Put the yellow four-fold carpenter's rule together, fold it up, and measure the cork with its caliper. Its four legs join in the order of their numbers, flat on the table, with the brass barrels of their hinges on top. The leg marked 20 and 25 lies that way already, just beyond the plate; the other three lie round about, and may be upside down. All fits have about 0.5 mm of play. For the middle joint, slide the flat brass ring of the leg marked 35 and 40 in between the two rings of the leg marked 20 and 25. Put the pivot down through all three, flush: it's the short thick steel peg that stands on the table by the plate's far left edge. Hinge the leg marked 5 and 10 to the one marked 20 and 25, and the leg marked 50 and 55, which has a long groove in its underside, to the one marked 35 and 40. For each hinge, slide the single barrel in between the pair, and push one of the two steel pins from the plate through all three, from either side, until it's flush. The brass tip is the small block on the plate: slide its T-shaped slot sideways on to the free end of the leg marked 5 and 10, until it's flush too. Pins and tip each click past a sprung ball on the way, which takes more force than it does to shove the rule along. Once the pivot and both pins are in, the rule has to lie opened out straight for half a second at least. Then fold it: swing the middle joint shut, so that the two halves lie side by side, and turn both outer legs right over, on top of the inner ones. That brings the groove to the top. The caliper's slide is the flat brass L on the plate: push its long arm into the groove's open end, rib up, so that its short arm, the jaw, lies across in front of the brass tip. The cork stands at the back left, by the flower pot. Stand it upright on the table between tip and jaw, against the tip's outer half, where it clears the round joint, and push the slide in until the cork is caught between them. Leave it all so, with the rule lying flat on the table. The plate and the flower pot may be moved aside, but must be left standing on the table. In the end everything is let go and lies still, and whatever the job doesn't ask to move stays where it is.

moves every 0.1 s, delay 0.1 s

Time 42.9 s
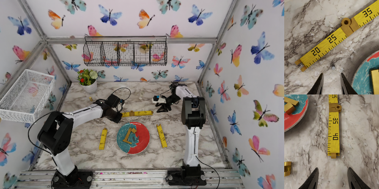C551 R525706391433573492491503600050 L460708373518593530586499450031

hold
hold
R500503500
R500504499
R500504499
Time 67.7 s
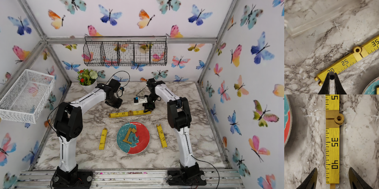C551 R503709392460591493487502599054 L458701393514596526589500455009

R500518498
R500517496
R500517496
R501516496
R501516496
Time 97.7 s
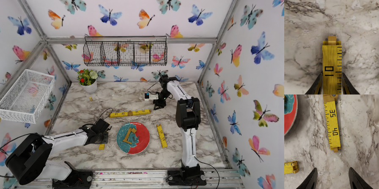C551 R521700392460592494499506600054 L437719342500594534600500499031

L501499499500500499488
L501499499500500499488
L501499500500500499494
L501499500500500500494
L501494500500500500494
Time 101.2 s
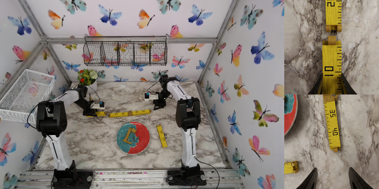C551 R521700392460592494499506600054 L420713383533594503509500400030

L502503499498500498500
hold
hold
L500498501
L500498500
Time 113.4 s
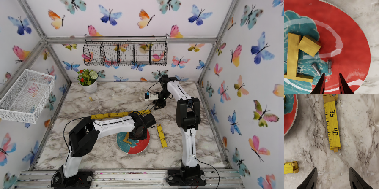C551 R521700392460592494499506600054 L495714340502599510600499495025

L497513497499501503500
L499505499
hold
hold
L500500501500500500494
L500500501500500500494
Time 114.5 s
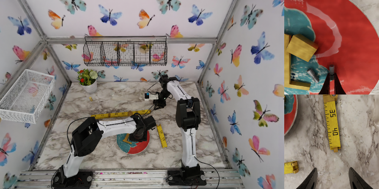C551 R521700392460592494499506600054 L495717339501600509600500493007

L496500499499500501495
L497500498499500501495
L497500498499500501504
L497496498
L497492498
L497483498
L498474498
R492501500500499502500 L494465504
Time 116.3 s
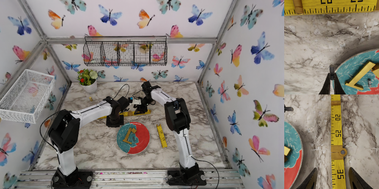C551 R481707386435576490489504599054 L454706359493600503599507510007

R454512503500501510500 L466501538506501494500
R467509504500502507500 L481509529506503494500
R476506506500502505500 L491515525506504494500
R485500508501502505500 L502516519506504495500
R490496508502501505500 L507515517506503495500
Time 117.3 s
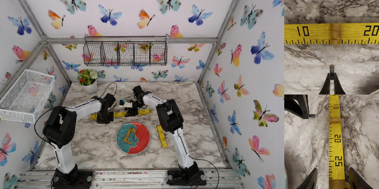C551 R469712385430571491490504599054 L441714367495600505599504510007

R496498502 L507498511504500496500
R498499501 L506498510503500497500
L505498508502500498500
L503498506
L502497506
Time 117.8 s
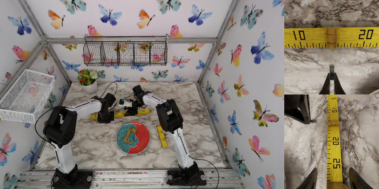C551 R468711386429570491490503599054 L443715368498600507600502509007

L502496505
L501497503
hold
hold
hold
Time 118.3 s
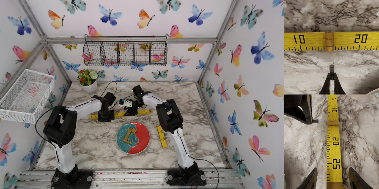C551 R468711386429570491490503599054 L443714370499600509600501510007

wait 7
R499501500 L498507502497500500500
R499502501 L496511506495500500500
R499503501 L496512507494500499500
R498507501 L496508503495500499500
R498510501 L498502498
R498509501 L501499497
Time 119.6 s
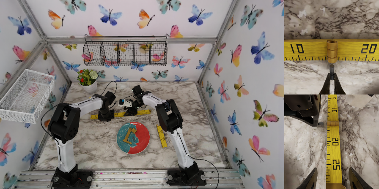C551 R468712386429570490490504599054 L442717372499600503599501510007

R498508502 L501499498
R498507503
R499509503
R499510503
R499509502
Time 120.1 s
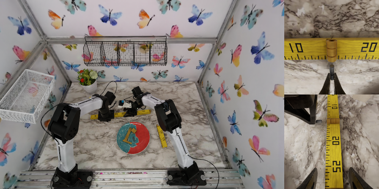C551 R467715386429570490490503599054 L442717372499600503600501510007

R500507501
R500504500
R501503500
R501504500
R501504499
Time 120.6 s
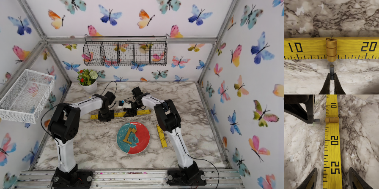C551 R467716387429570491490503599054 L442717372499600502600501510007

R501504499
R501504498
R502504498
R502504498
R501502499
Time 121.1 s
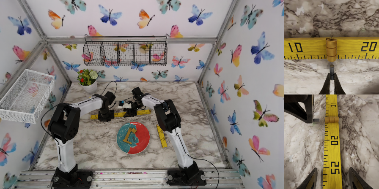C551 R467716387429570491490503599054 L442717372499600502600501510007

hold
hold
hold
R501501500500500500460 L500500500501500500490
R501501500500500500460
R501501500500500500464
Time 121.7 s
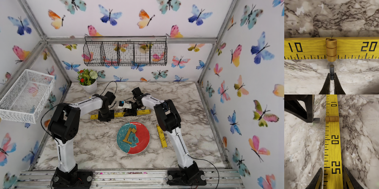C551 R467717387429570491490503599030 L442717372499600502600501510007

R501500500500500500471
R500500500500500500471
R500500500500500500471
L499500502
L499500505
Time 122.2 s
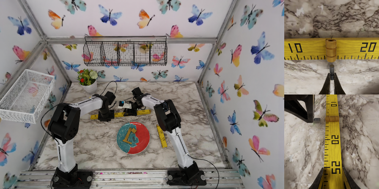C551 R467717387429570491490503599030 L442717372499600503600500510007

L499500504
L499499504
L499499504
L499500504
L499500504
L499499504
L499500504
L499501502
L499502500
L499503498
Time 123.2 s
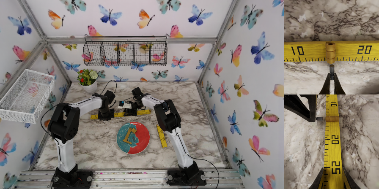C551 R467717387429570491490503599030 L442716373500600504600500510007

L499503498
L499502498
L499502499
hold
hold
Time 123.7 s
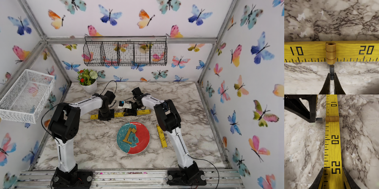C551 R467717387429570491490503599030 L442717373500600503600500510007

hold
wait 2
L500499503
L499500506
L499500505
L499501502
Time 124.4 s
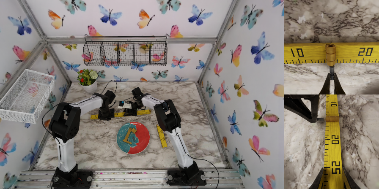C551 R467717387429570491490503599030 L442717375500600504600500510007

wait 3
L500500502
L500500505
L499500508
L499500509
L499499508
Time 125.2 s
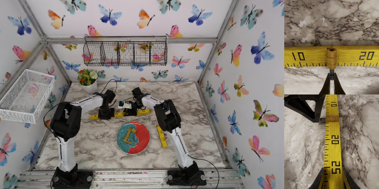C551 R467717387429570491490503599030 L442717376499600502600501509007

L500500506
L500500502
hold
hold
hold
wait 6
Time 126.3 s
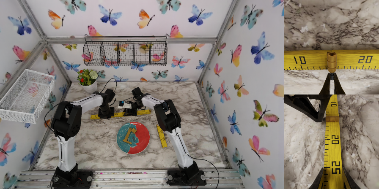C551 R467717387429569491490503599030 L441717377499600503600501509007

hold
R500500500500500500533 L501500500500500500514
R500500500500500500533 L501500500500500500514
R500500500500500500528 L500500500500500500511
hold
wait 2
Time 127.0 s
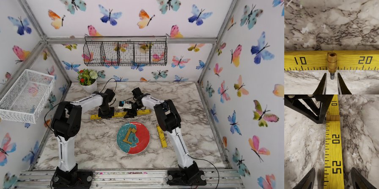C551 R467717386429570490490504599061 L441717377499600503600501510019

hold
R500497501
R500495501
R500490501
R500485501
R499475502 L501494500
R498465503 L501489499
R498456505503500502500 L501480500
R498450505504500502500 L500473498
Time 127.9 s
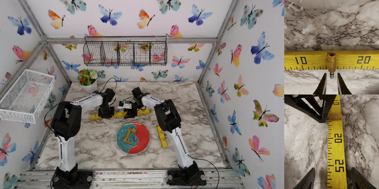C551 R468715385430571488490507599061 L442716378499600503600500510019

R506451503504503500500 L500474498499508500500
R514452502504506498500 L499477497499516500500
R531459499503513492500 L498483498499533499540
R545469495501520487500 L498487500499546498540
R559478495500526482500 L498490502500557497535
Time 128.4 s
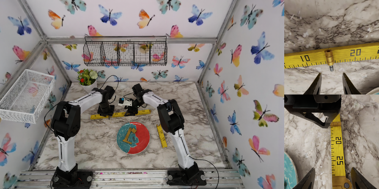C551 R473706382434575492497508600061 L441711379499600502599501486059

R565481498501529480500 L500492504500564497515
R565482500502529480500 L501495504501568496508
R564483500501529480500 L502497504501570496500
R552485501502524484500 L502502502501568496500
R542487501502520487500 L502504502501567496500
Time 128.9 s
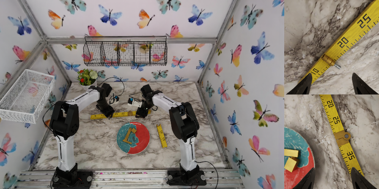C551 R495703379455589508530507595061 L440709382504600503561500421073

R526489502502513491500 L503503501501555496500
R516489503502508495500 L504501501501544496500
R509488504503505498500 L505500499500529496500
R507487504504504499500 L505500498499517496500
R506486504504503500500 L504500497498509497500
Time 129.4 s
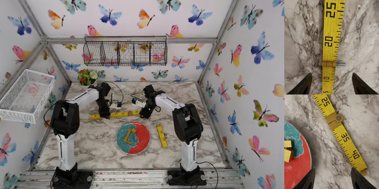C551 R501704379462592510538506592061 L440710383507600502515501401073

R506486504504503500500 L504500497498504497500
R504486504504502500500 L503500497498502497500
R503490503503501500500 L503500496498501497500
R501496501 L503500497498501498500
L502500497
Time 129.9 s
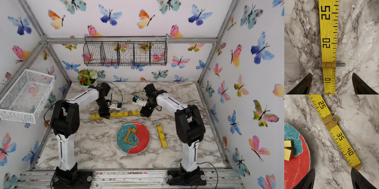C551 R502700380463592514540502592061 L441710382509600501511500401073

L501500498
hold
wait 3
L500507500
L501512500
L501516500
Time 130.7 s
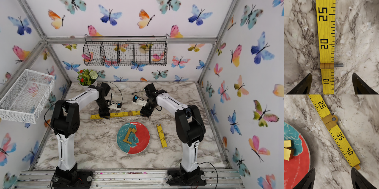C551 R502700380463592514540502591061 L441711382510600500511499401073

L500515499
L500515498
L501514499
L501515499
L501516498
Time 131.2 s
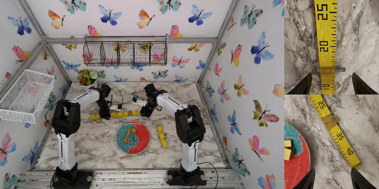C551 R502700380463592514540502591061 L441714382510600500511499401073

L501516498
L501514498
L501510498
L501508498
L500506498
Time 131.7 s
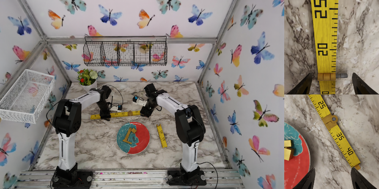C551 R502700380463592514540502591061 L441717382510600500511499401073

L500506498
L500506497
L500506497
L500505497
L500503499
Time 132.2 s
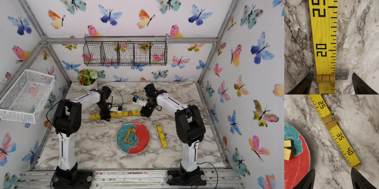C551 R502700380463592514540502591061 L441719381510600500511499401073

hold
hold
hold
hold
hold
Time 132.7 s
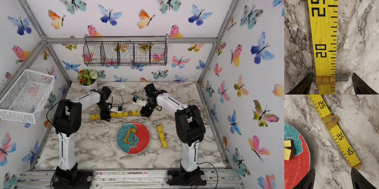C551 R502700380463592514540502591061 L441719382510600500511499401073

L500500501500500500492
L501500503500500500492
L501499505500500500484
L501499507500500500484
L501497510500500500484
L500497509500500500484
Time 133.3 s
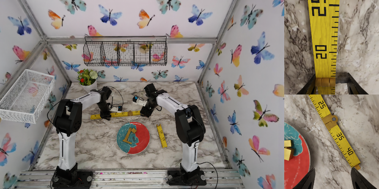C551 R502700380463592514540502591061 L441720383510600500511499401048

L501497506500500500484
L500497504500500500484
L500497503500500500484
L500498502500500500484
L500497502500500500492
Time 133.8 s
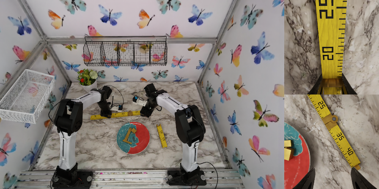C551 R502700380463592514540502591061 L442720384510600500511499401030

L500498502499500500492
L500498502500500500492
L500498502
L500498501
L500498501
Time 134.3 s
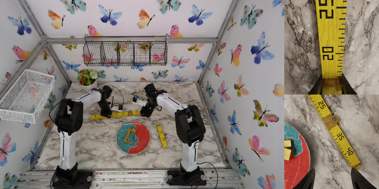C551 R502700380463592514540502591061 L442719384509600499511498401030

L500498501
L500498502
L500498501
L500498501
L500498501
L500498501
L500498501
L500499501
L500498501
L500499501500501500519
L500499501500500500519
L500499501500500500513
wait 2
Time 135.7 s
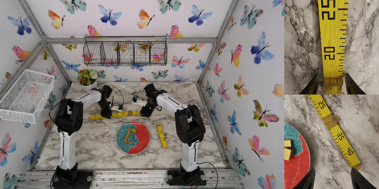C551 R502700380463592514540502591061 L442719384510600500511499401048

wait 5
R509500500500502500500 L499495499
R519500500500504500500 L499489500
R539500500500507500500 L500479500
R553498499501509500500 L500471500
R549490501503508501500 L504468495
R537483503506505502500 L508467491
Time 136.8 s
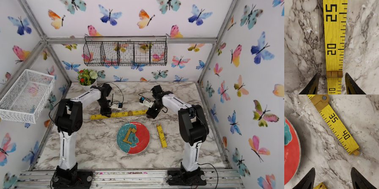C551 R518704379466593513551506586061 L442714385509600499511498401048

R516484503506501502500 L522468480501505500500
R503488499505498501500 L535467473502509500500
R497490498504497501500 L553474462503520499500
R497491498504498501500 L562482455503528500500
R497490498504498501500 L563493450502535500500
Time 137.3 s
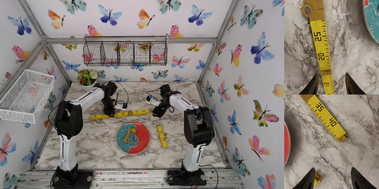C551 R523702381466593516553505585061 L457704376510600500495500400048

R498490498504499501500 L561499450502539501500
R497490500504499501500 L558501452503541501500
R497492501503499501500 L556500455503541500500
R498498501 L544500465503533500500
R499501500 L533501476503526500500
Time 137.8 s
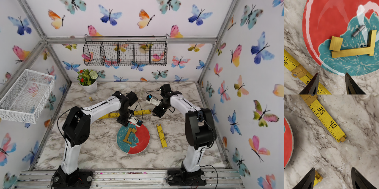C551 R522699380464592519552502585062 L482704357508600497446502416048

L517502489502515500500
L505505497500508501500
L500506499500504502500
L500506499
L500506499
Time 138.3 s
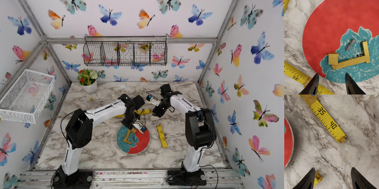C551 R522699380464591519552502586062 L486703354509600498436504423048

L500506499
L501505498
L501503499
hold
hold
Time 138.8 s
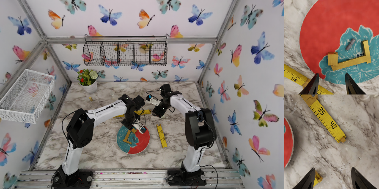C551 R522699380464591519552502586062 L486705354507600498435503424048

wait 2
L500508499
L500515499499500501500
L500520499
L499519498
L498518498
L499515499500499501500
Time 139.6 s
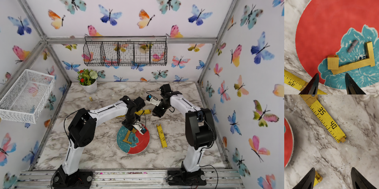C551 R522699380464591519552502586062 L486709354507600497435502424048

L500515499
L500516498
L499516497
L499516496499500502500
L500513497
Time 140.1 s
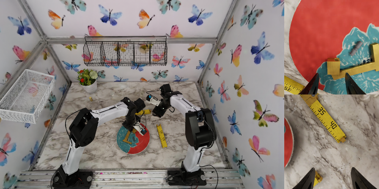C551 R522699380464591519552502586062 L486712354506600497435502424048

L500511497
L500507497
L500504498
L500504498
L500504498
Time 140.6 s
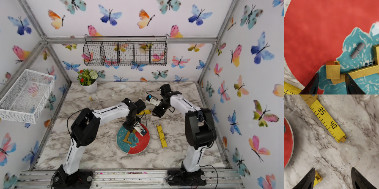C551 R522700380464592519552503586062 L486714354505600497435501424048

L499504497
L499503498
L499501498
L499501499
L499501499
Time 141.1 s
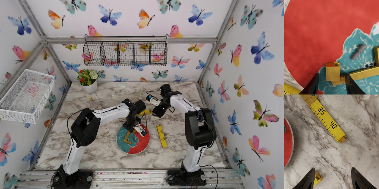C551 R522700380464592519552503586062 L486715354505600497435501424048

L499501499
L499501499
L499501499
L499501499
L499501499
hold
L499501499
L499501499500500500494
L499501499500500500494
L499501499500500500488
L500501501500500500488
L501501502501500500488
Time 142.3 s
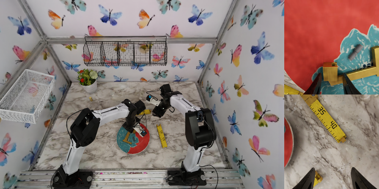C551 R522700380464592519552503586062 L485715353504600496435499424033

L502501503501500499488
L504500504501500499488
L505500506502500498488
L505500506502500498494
L505500506502500498494
